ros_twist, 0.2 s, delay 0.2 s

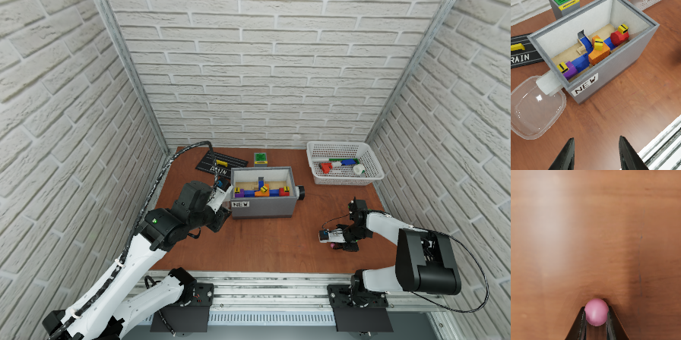R 182 -277 17, 0 26 -97, 100 0 0, 19. L 199 166 268, 58 -41 -70, -58 -81 0, 41. Camera -140 71 865, 65 -1 -76, 0 -100 2

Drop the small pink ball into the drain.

right_twist: {linear: {x: 0.006, y: -0.013, z: 0.105}, angular: {x: -0.03, y: -0.01, z: 0.00}}
right_gripper: {position: 0.012}
left_twist: {linear: {x: 0.085, y: -0.040, z: 0.060}, angular: {x: -0.08, y: -0.13, z: 0.15}}
left_gripper: {position: 0.041}
